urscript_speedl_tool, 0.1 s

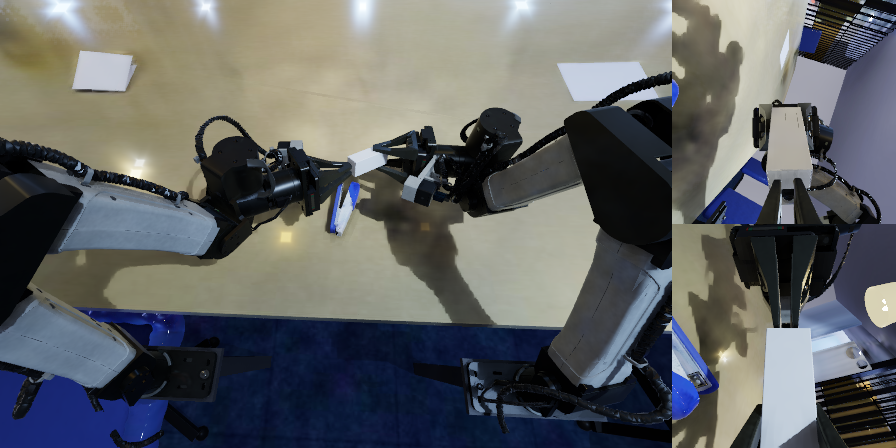R 68 431 330, -99 1 11, 3 -94 34, 31. L 5 417 292, 90 16 41, 2 -95 32, 9. Camera 556, -2 91 41, 100 2 0

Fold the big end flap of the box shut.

speedl(in_tool([-0.003, 0.002, 0.000, 0.00, 0.00, 0.00]), a=5) # right
rq_move(200) # right
speedl(in_tool([0.000, 0.000, 0.000, 0.00, 0.00, 0.00]), a=5) # left
rq_move(231) # left
